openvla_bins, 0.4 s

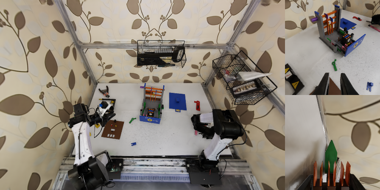R 544 297 844, 89 42 16, 37 -47 -80, 51. L -187 117 740, 71 -17 68, 62 61 -50, 20. Camera 889, -1 -63 -78

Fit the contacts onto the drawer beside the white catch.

125 116 114 130 128 128 31 138 120 124 108 144 114 56
